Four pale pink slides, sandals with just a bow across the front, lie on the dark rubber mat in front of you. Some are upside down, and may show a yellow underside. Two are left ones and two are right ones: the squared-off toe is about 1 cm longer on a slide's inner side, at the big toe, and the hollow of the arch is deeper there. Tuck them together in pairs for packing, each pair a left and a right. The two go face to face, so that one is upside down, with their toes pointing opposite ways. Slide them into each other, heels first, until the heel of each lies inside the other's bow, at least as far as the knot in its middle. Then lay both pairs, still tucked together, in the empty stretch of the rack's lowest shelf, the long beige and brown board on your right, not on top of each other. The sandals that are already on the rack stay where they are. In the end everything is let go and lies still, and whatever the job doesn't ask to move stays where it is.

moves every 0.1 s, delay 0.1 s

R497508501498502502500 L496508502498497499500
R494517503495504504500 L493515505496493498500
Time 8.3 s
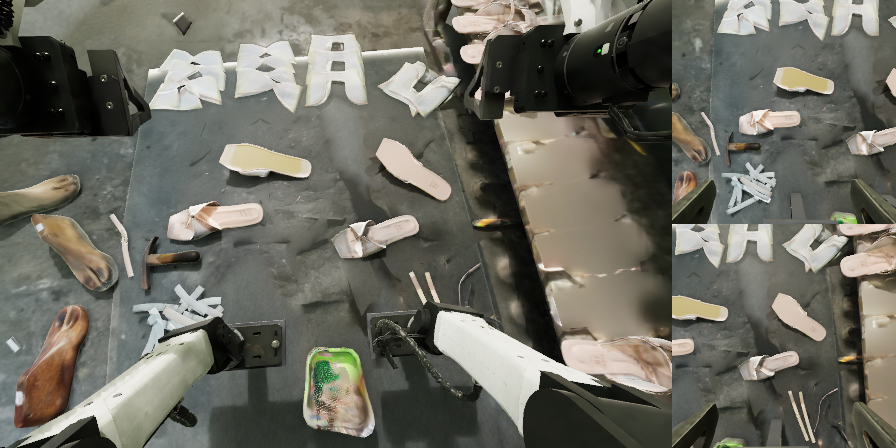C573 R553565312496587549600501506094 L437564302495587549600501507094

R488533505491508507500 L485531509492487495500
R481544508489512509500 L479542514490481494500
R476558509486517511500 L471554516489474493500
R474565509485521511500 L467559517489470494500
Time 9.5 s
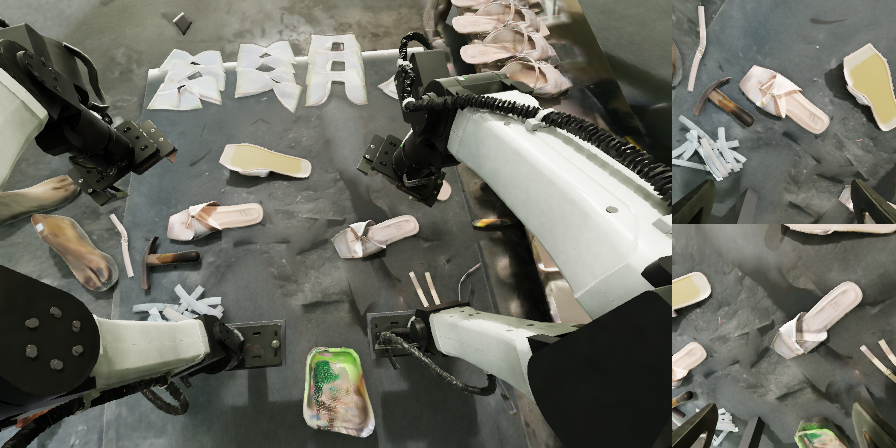C573 R528622308491599512588513454094 L416618309487598512568500574094

R475566496502536501500 L461568505504460505500
R476566495504537501500 L461568504506459507500
R476564490506538503500 L460568501509457508500
R474562488507539505500 L459568499511456510500
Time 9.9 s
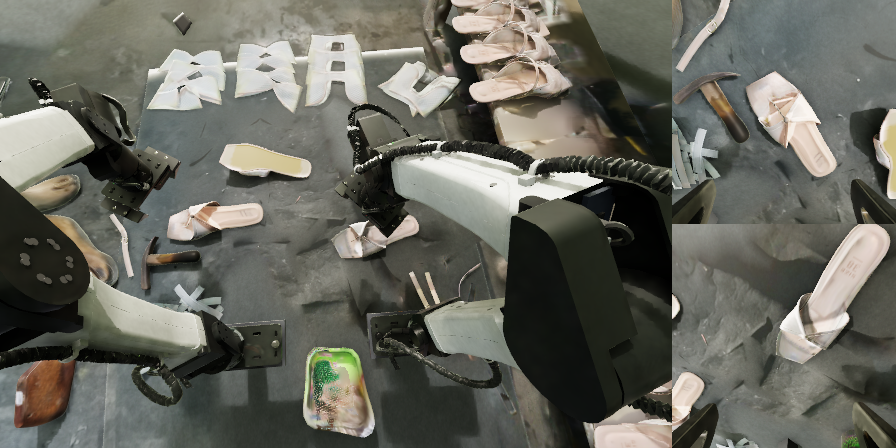C573 R519648301495599510569511428094 L406644308481598505532501595094

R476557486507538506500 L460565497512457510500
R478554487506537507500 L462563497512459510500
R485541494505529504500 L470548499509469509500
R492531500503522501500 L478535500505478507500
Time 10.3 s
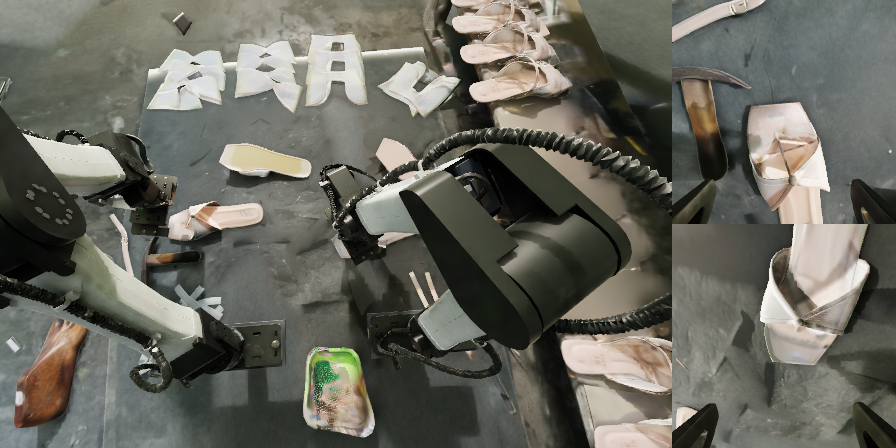C573 R512665293494599511547513413094 L398663306474596504498496600094

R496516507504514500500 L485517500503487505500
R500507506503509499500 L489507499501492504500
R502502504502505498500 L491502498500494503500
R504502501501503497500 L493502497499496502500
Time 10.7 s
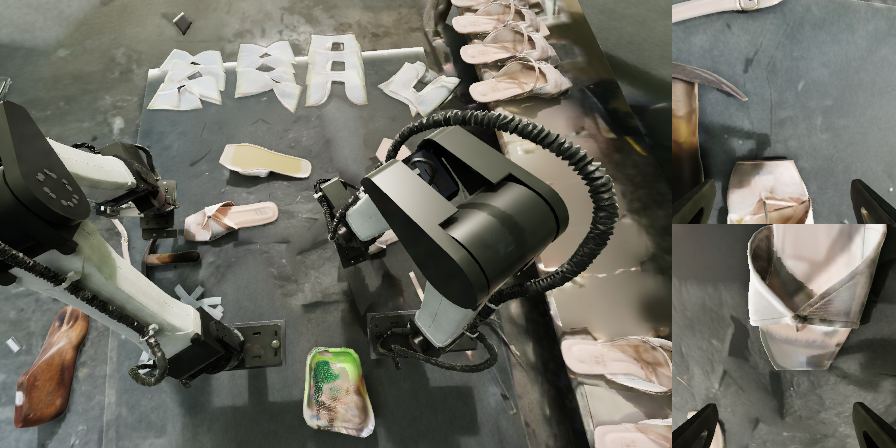C573 R509670294492599515534517407094 L395669307470595505486491599094

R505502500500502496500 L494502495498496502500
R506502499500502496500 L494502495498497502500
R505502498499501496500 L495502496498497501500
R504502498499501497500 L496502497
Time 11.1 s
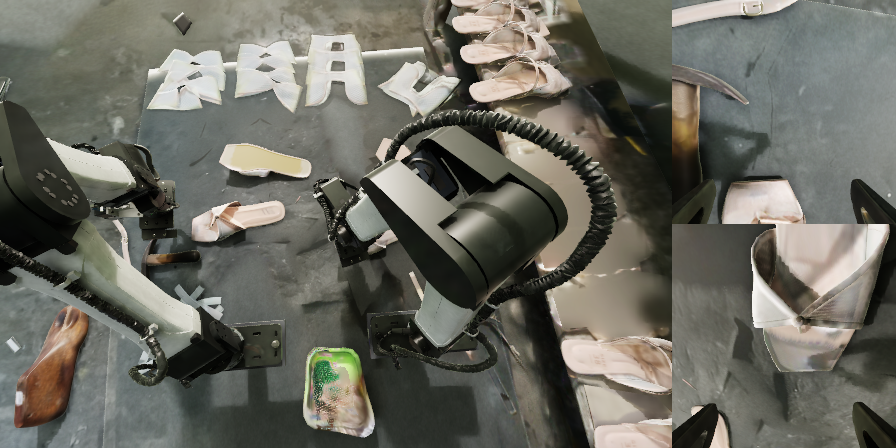C573 R510670294494598516533517407094 L394670306468595503484491598094

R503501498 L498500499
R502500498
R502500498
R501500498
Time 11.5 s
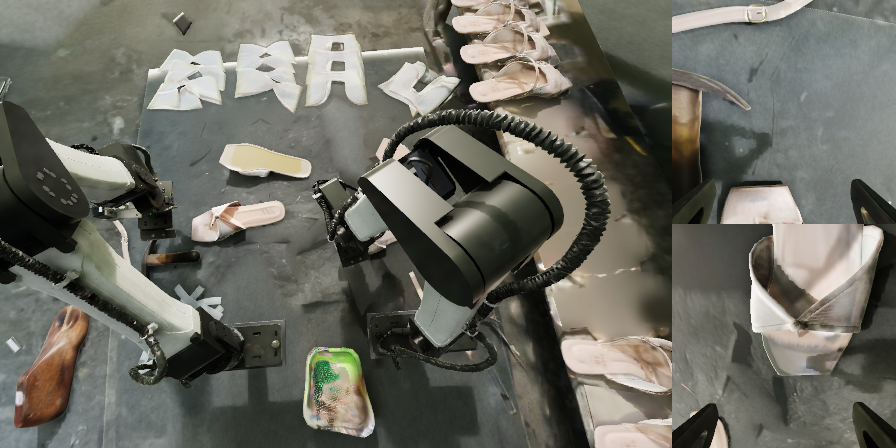C573 R511670294495599516532517407094 L393670306467594503483491598094

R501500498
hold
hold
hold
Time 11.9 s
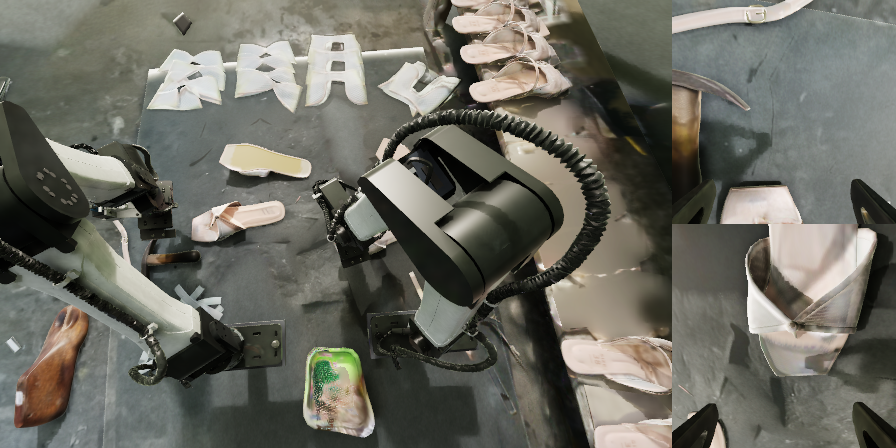C573 R511670294496599515532516407094 L393670306467594503483491598094

hold
L516500498500499499500
L531500497501497498500
L533501495501497498500
L541498494502497498500
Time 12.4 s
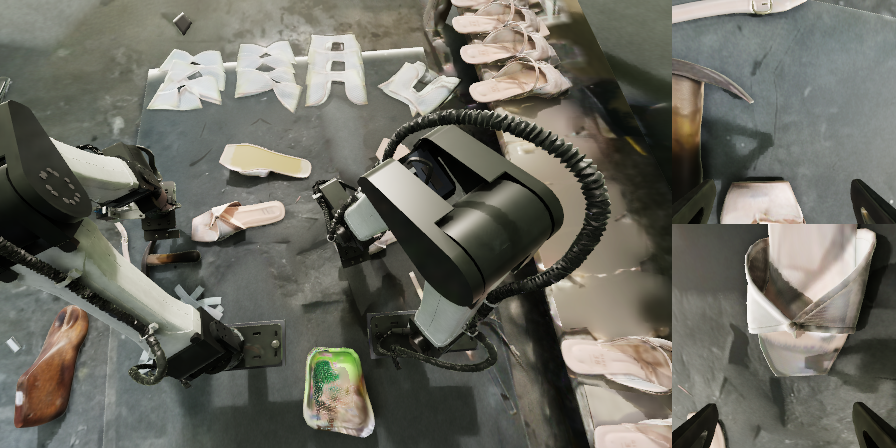C573 R511670294496599515532516407094 L399672304470595501481493598094

L540493498504495500500
L532489501506495501500
L518488505506496502500
L505488505506497502500
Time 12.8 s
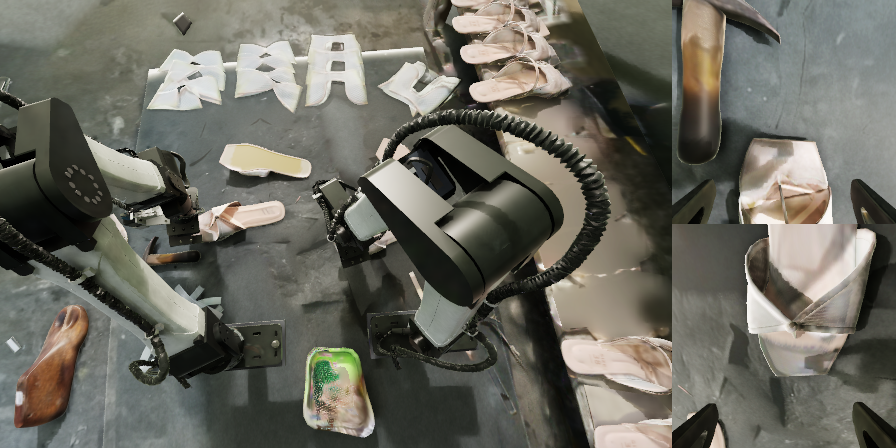C573 R511670294496599515532516407094 L410672302472596499478494597094

R499511498497499498500 L500500505503498501500
R499523496494499496500 L500512504500499500500
R499522496494499496500 L500512504
R500522497495500496500 L500519504498500499500
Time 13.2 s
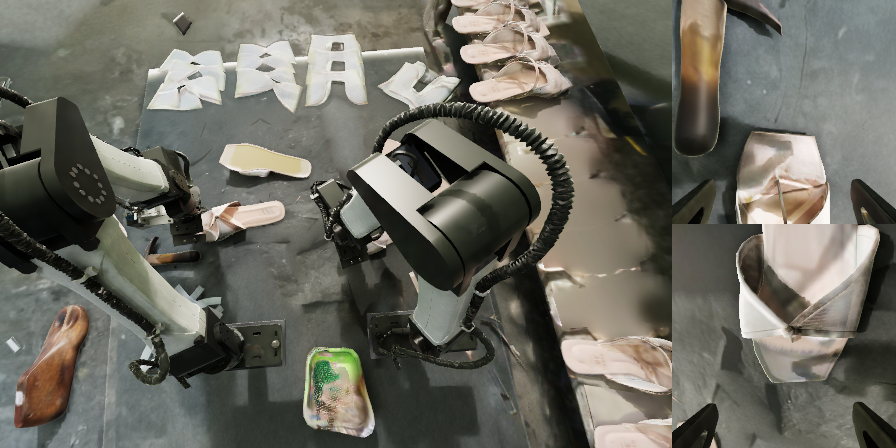C573 R511676292500599510534510406094 L410674303472596498476495597094

R499519500496500497500 L500520502497500499500
R499518501496500497500 L500518504
R500517499497500498500 L501516501498500499500
R501515498497500498500 L501514500
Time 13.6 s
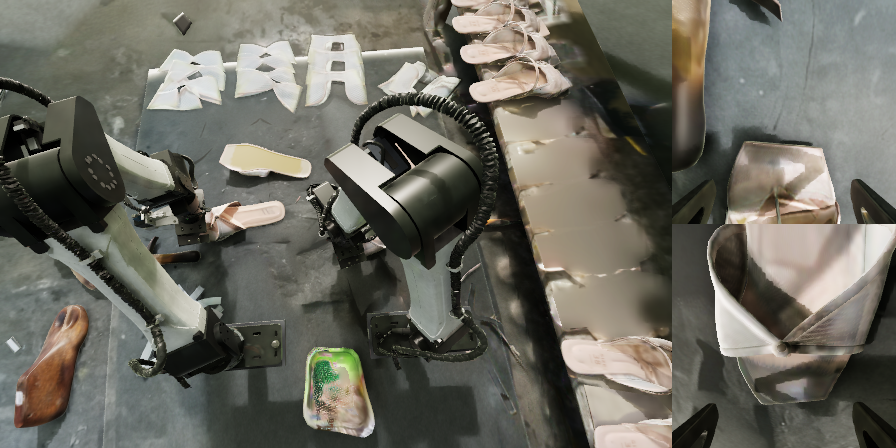C573 R511681293502600506534505406094 L410680303474596495476499597094

R501512498498500498500 L500511502499501500500
R500508500 L501507502
R499503500 L500503502
R500502500 L501501501
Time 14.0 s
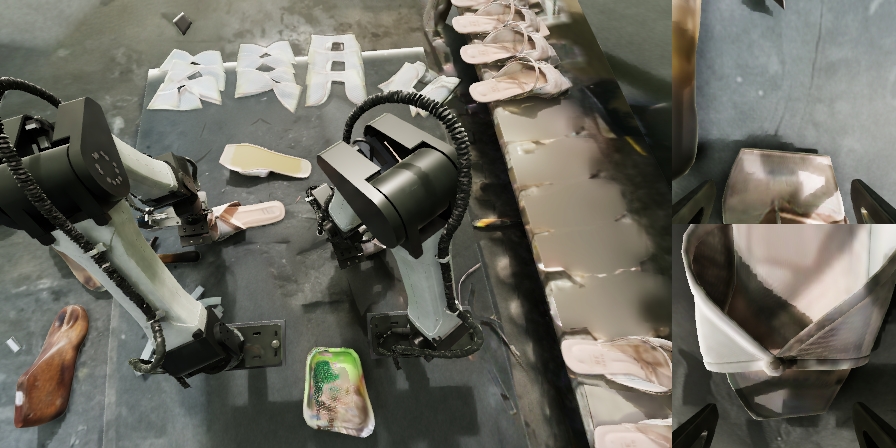C573 R511683292504600504534502406094 L410682303474596494476500597094

R500502500 L501501501
R500502500
R500502500
R500504501 L500504500
R500505501500501500500 L500506499
R499506502499501500500 L501507499499500500500
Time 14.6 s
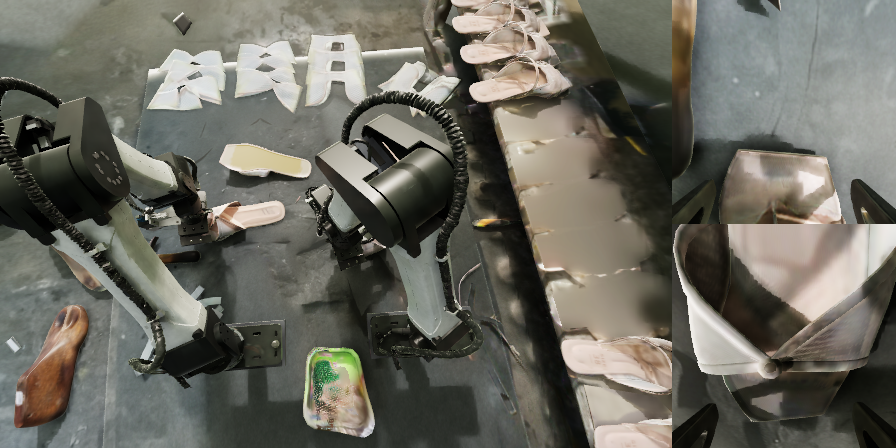C573 R511684292505600503534502406094 L410683303474596494476499597094

R499506503 L501507499
R499506502499501499500 L500506500499500499500
R500506500 L499505502
R501506500 L499505502
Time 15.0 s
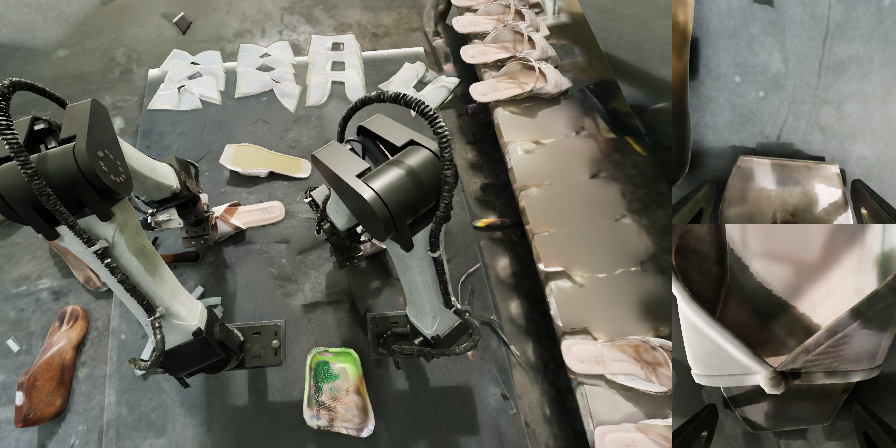C573 R511686292505600503534501406094 L410685303474596493476501597094

R501505499 L501505501499500499500
R501503500 L501504500
R501502500 L501502501
R501503500 L502502499
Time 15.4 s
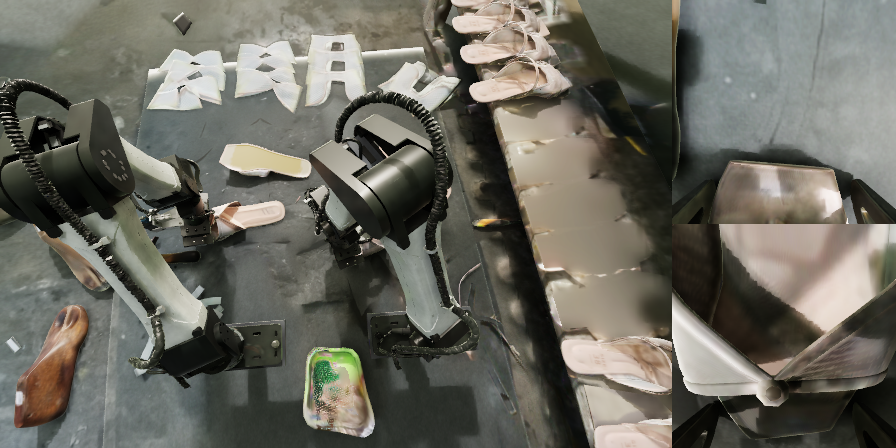C573 R511687292506600502534500406094 L409686304474596493476501597094

R501503500 L503502498
R501503500 L502502498
R501502500 L502502497
R501502500 L502502497
R501502500 L503502497
R501502500 L503502497
R501502500 L502502497
R501502500 L502502497
R501502500 L502502497
R501502500 L502502497
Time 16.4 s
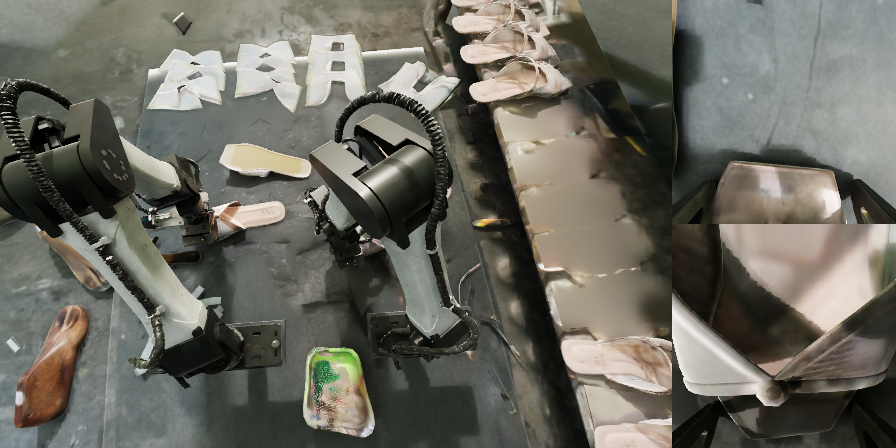C573 R511687292506600502534500406094 L409686304474596493476501597094

R501502500499500500460 L502502497499500499460
R501502500499500500460 L502502497499500499460
R501502499499500500474 L503502496499500499470
R502502499499500500475 L503502496499500499472
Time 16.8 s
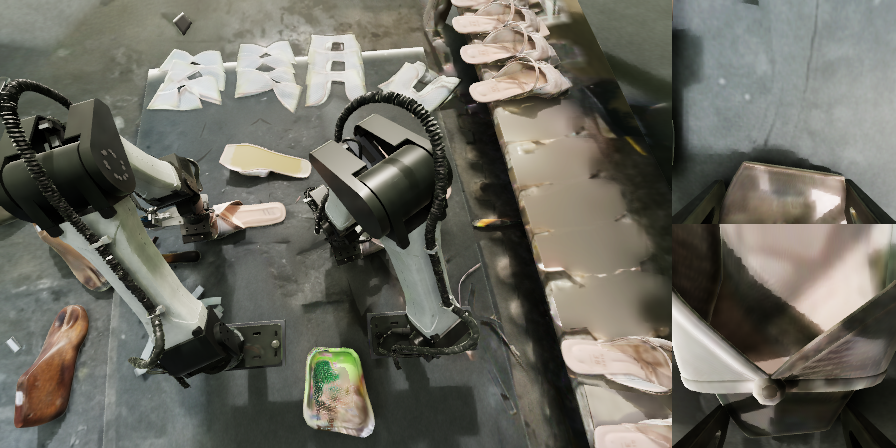C573 R511687293505600502534500406078 L409686304474596493476501597081

R501502498499500500475 L503502496499500499472
R501502499499500500475 L503502496499500499472
R497490504501500501490 L500488502501500500490
R493478509503500502490 L498474508504500501490
R489461514505499504490 L497458514506500501490
R486444518507498506490 L497442519509500500490
R482432517510493509490 L502433534517499496490
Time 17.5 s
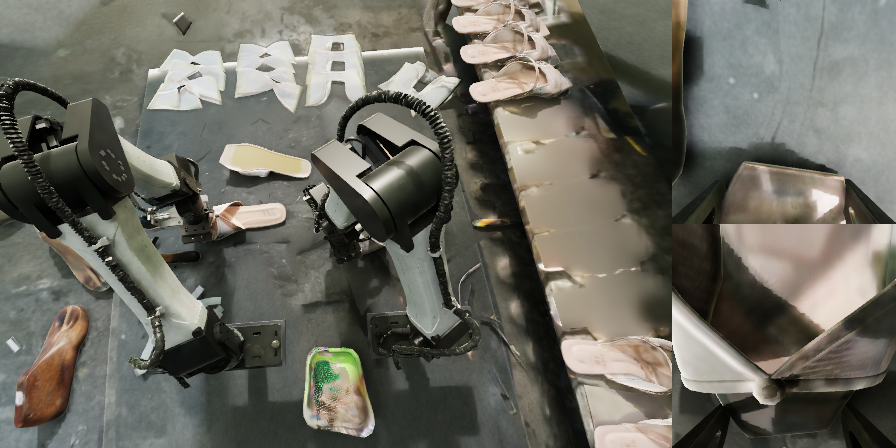C573 R508681296502600506534505406078 L409682304474596492476502597080

R483432509510487510490 L509433544522499492490
R480446500511480513490 L521450555528500483490
R474458495513474515490 L528464565532501477490
R464466494514471521490 L532465579538503474490
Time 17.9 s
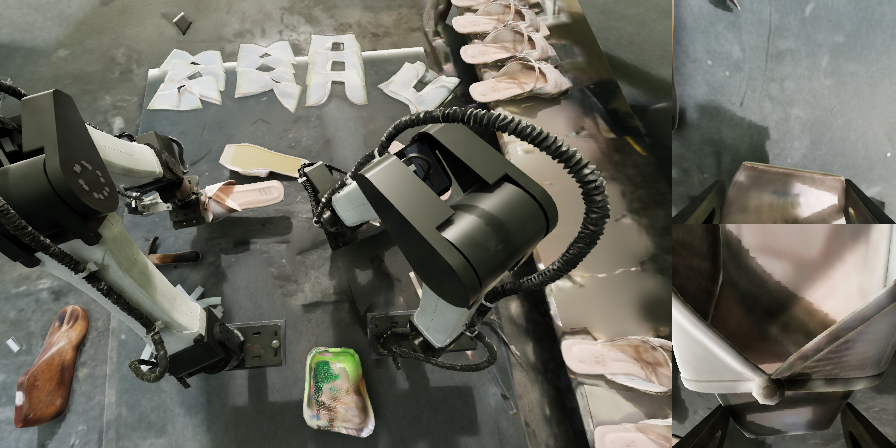C573 R503665301491598519541521411078 L412671313483598506475490596080

R453465500517471528490 L530458593544504474490
R444458502519471536490 L528448600548507474490
R439451500519472541490 L528441600550510474490
R438443493517471545490 L530435595551515474490
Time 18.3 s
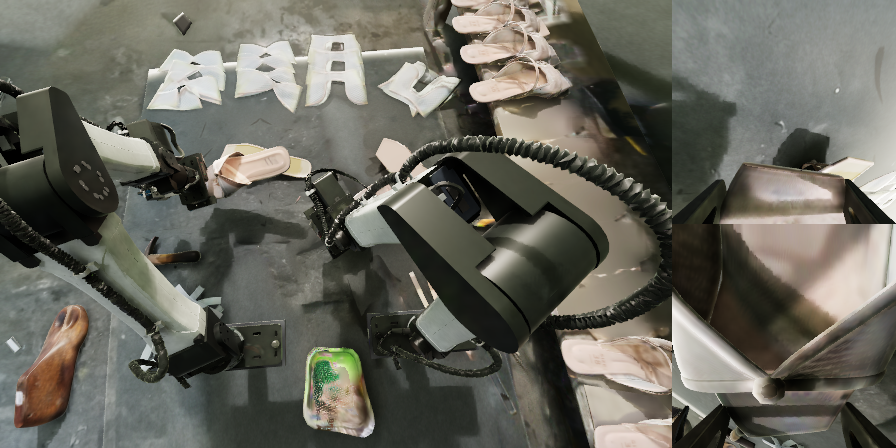C573 R494660296464590523555540427078 L422665334511591540470465589080

R437437490516471548490 L532430590551518475490
R441429486517470549490 L533423583552523477490
R445423484518469549490 L533417579554526479490
R453415481521467549490 L533412570556530483490
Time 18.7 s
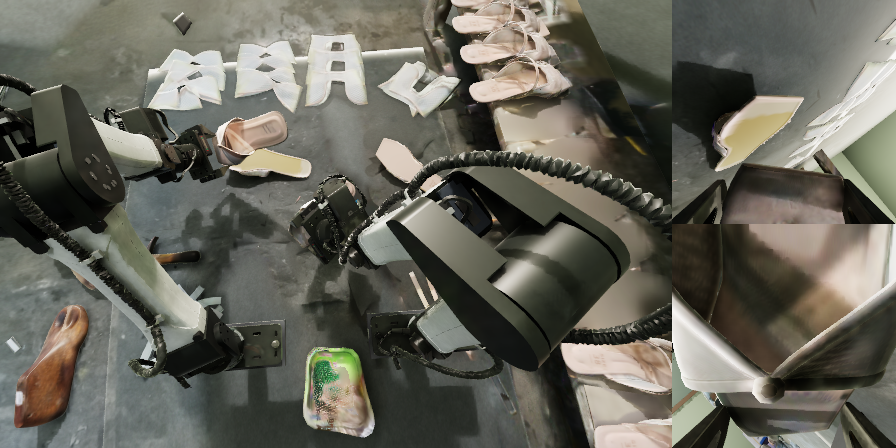C573 R480651290430570515550563441078 L431657355538565566469442575078

R459410478523466549490 L534409561556533487490
R469407470527464547490 L537405551557536494490
R477406461530462545490 L540400543558537500490
R489410458533462542490 L540399528558535506490
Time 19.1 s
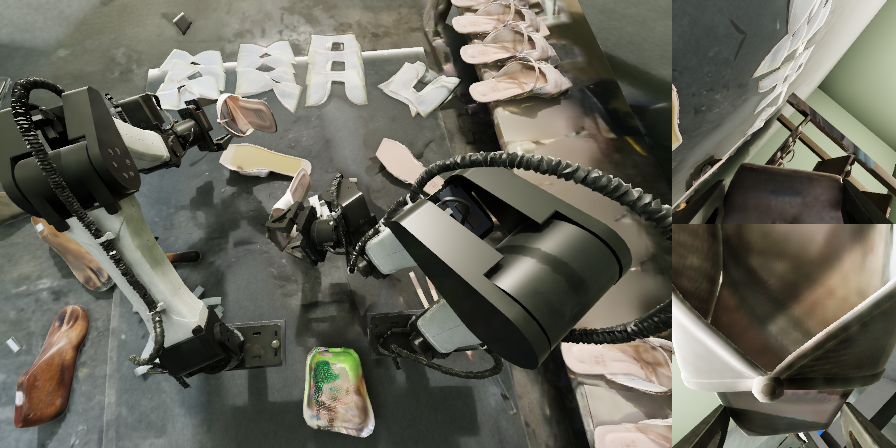C573 R471634284407538501534585461078 L438643372561529573476419553077

R499412457536463541490 L537402514557533509490
R508426472533469534490 L526417495547526510490
R514439486529475527490 L515432482538520510490
R513456492524482520490 L509449480527514508490
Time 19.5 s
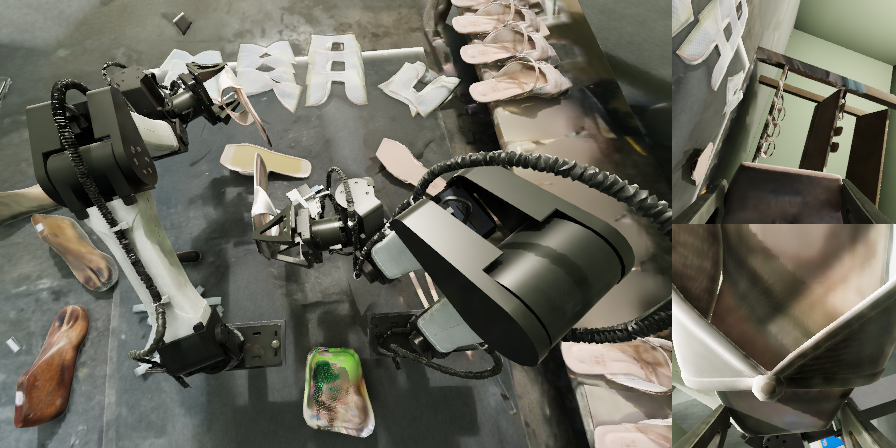C573 R470620277402514484517597481077 L445627377576507565486404525077

R508465492520486515490 L507459484520510507490
R503471490518489512490 L504464489516507506490
R503475491515491510490 L502466492515505505490
R502477494515493509490 L501466494514504505490
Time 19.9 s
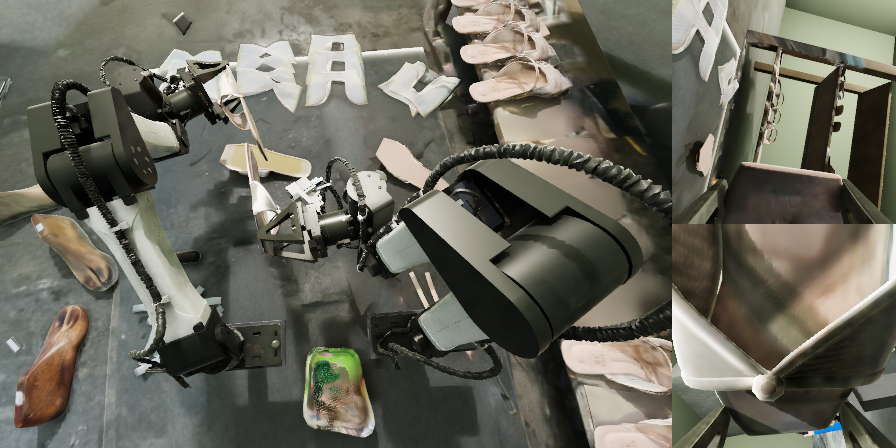C573 R472616277403508477511599487077 L447624374580502560490402518077

R502477495515494509490 L501467494514503505490
R502478496514495508490 L500470496512502505490
R501482498511496507490 L499472497511501504490
R501489499507498504490 L498474499509500503490
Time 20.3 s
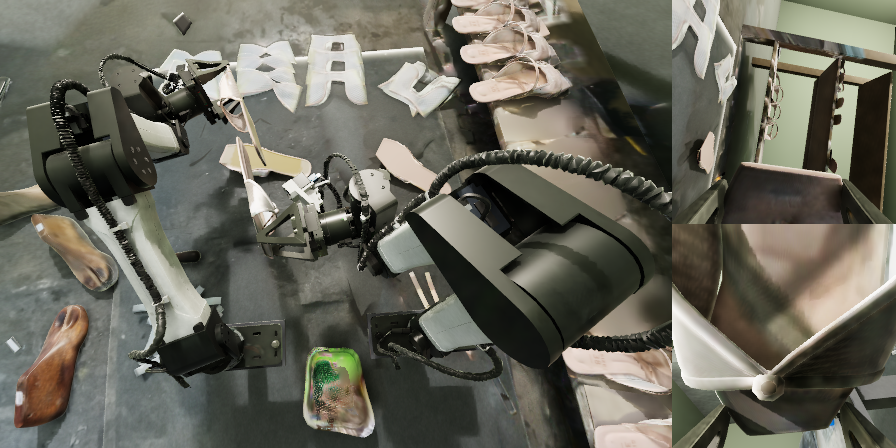C573 R473611275404504473505600499077 L448621372582500557492401512077

R500497500 L498481500507500502490
L499492501
hold
L500503502
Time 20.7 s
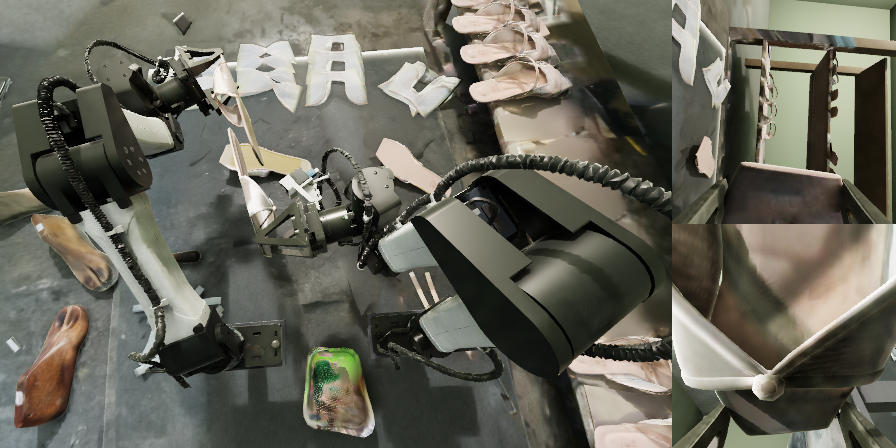C573 R473609275404503471503600502077 L447615372582498557495400504077

L500504502
L500504502
L500504502
L500503502
R500502500 L500503502
L500503502
R500502500 L500503502
R500502501 L500503501
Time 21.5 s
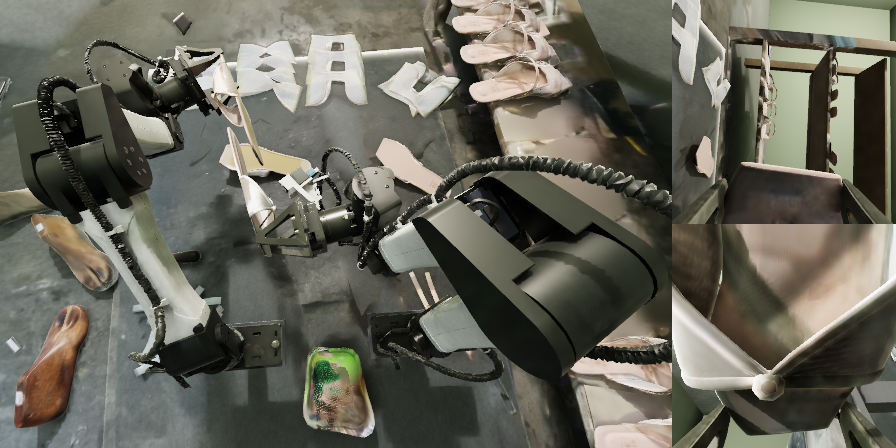C573 R473609275404503471503600502077 L447615372582498557494400505077

R500502500 L500503501
L500503501
L500503501
L500503501
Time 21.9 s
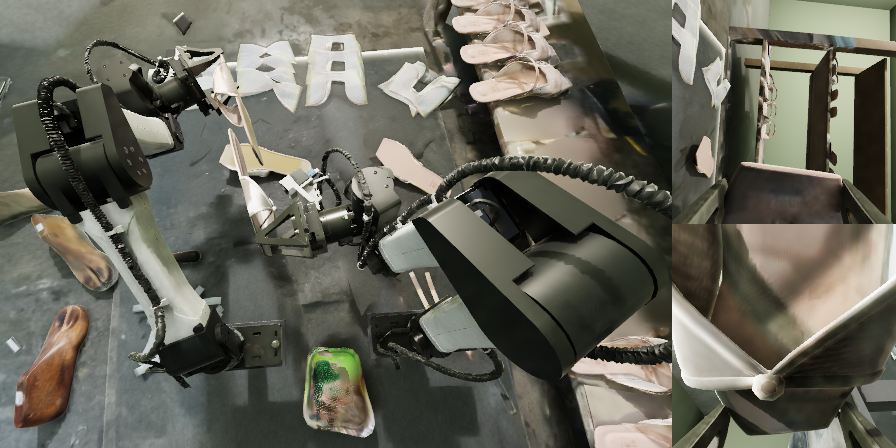C573 R473609275404504471504600501077 L447615372582498557494400505077

R505503503501499500490 L499503498498501500490
R509504507502499500490 L498503494498502501490
R509504510 L497503491498502501490
R506502508502497500490 L497501488
R502499504503496501490 L497499487
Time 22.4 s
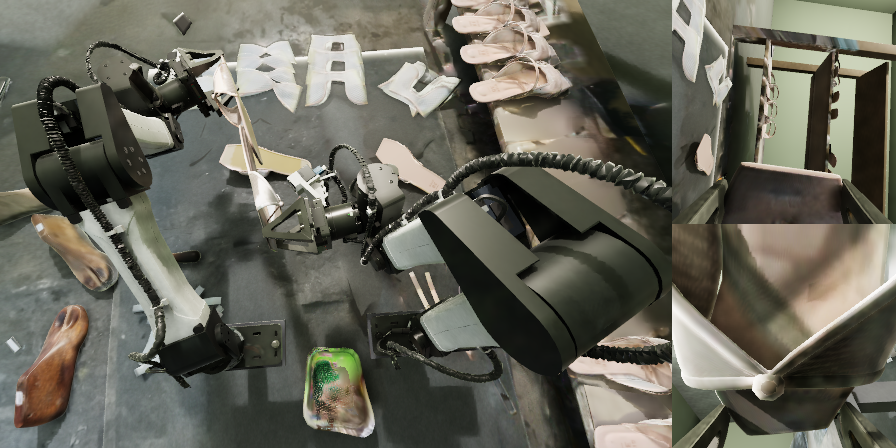C573 R475611278403505475505600501077 L447616372582499557494401508077

R501498504503496501490 L499497486501503501490
R501497502503497501490 L500494488502503501490
R501497502502497502490 L501492489503503502490
R501496502502498502490 L500492490503503502490
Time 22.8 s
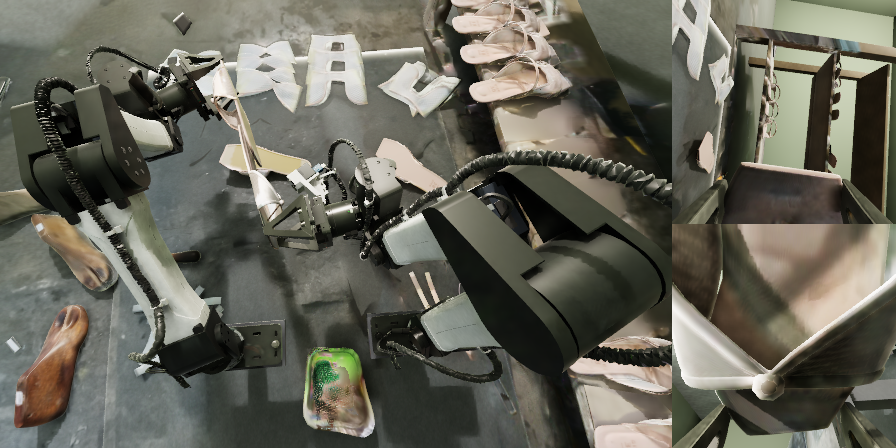C573 R475611279404506473506600501077 L446618371582500557493401510077

R500496502502498502490 L500492490503502502490
R499496505502498502490 L501491488503503502490
R499497508502498502490 L502491485503503502490
R497497511502498502490 L502490484504502502490
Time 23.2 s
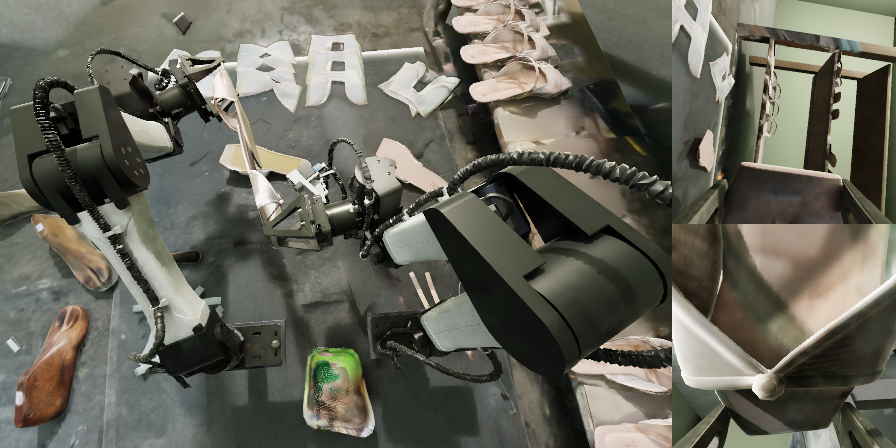C573 R475611280404505473505600502077 L447619370583500556493401511077

R497500512 L503489484505502502490
R496503512 L504488483506502503490
R495504512 L505486484506501503490
R494504513 L506484483506501503490
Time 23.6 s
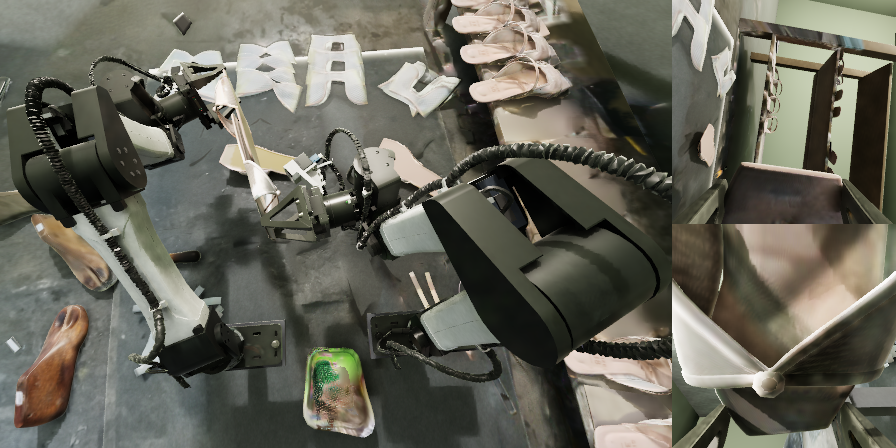C573 R474609283404504473503600504077 L448620366583501556492401513076

R494504514497499499490 L506483483508501503490
R495505511497499498490 L504484487508501503490
R495504512497500498490 L504486488508501503490
R495504512 L504487488507500503490
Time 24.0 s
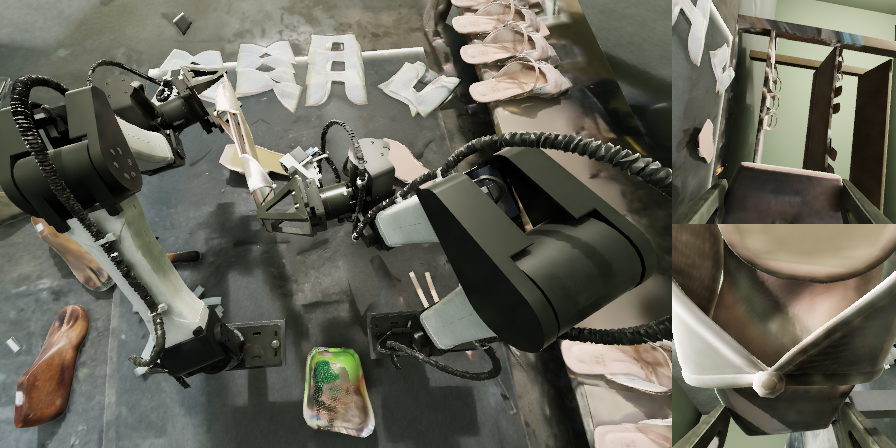C573 R472609286404504471504600502077 L449618363583500556493401511076

R496504511 L504487488506500503490
R495504512 L505486488507500503490
R495504513 L504487489507500503490
R496505512 L504488490507500503490
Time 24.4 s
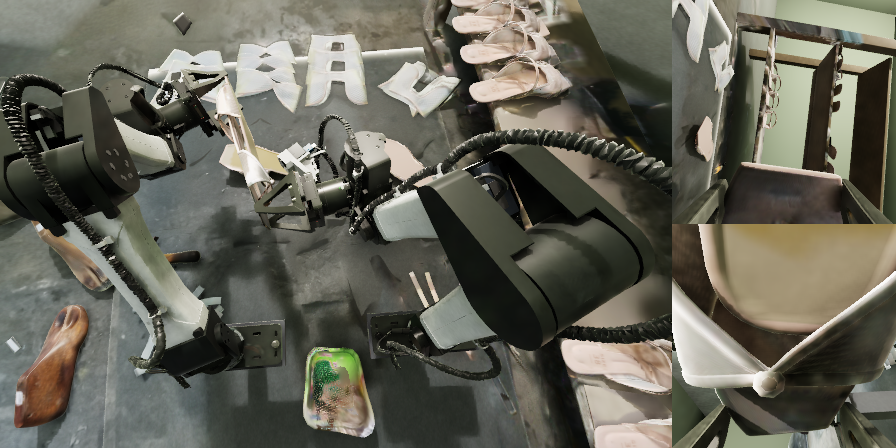C573 R471609288404505471505600501077 L450617360583500556492401511076

R496504511 L504489491507500503490
R497504510 L503488491507500504490
R497503509 L503489493507500503490
R498503508 L502489494506500503490
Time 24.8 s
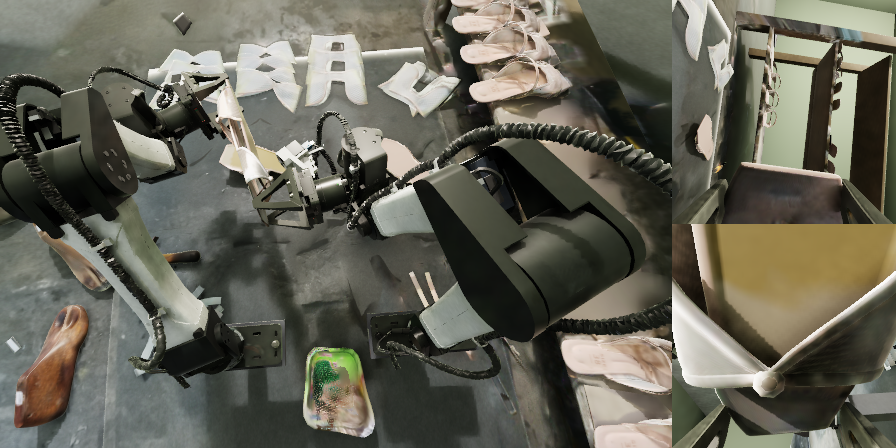C573 R470609289404505471505600500077 L451616358583500556493401510076

R499504507 L501491496506500503490
R499504507 L501492496505500503490
R499504506 L501492496505500503490
R499503505 L501492496505500503490
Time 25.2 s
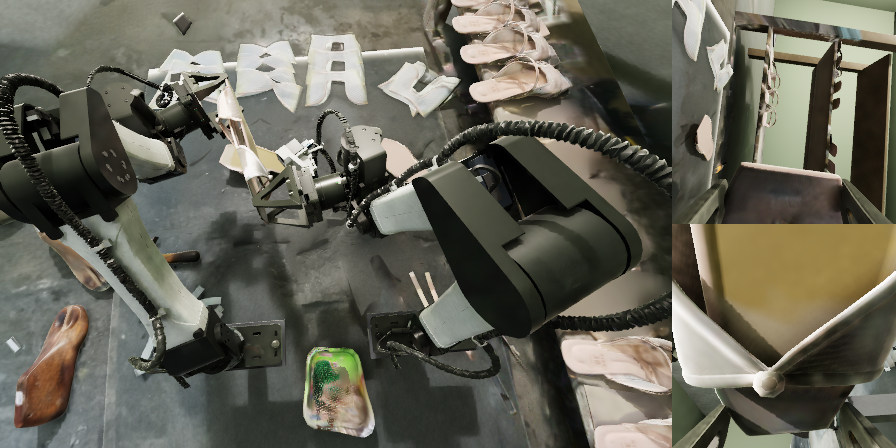C573 R470609290404505471505600500077 L451616358583500556493401509076

R499502502 L501493497505500502490
L501496498503500501490
L501498499
hold
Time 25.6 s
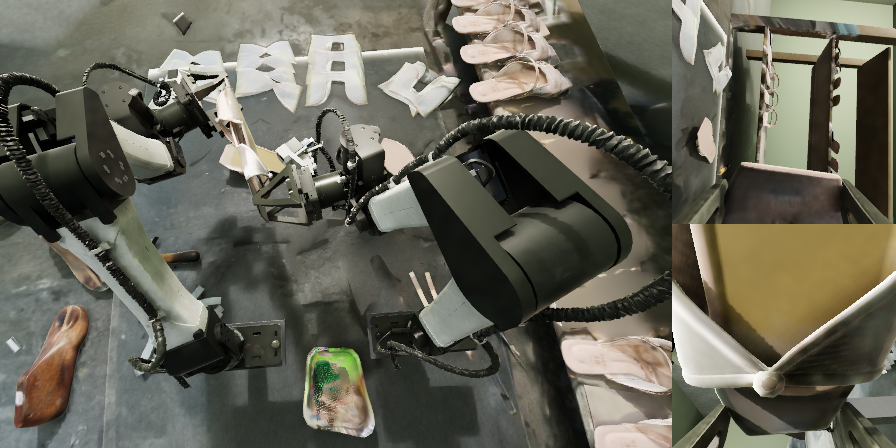C573 R470610291404505471505600501077 L451614357583499556495400505076

hold
hold
hold
hold
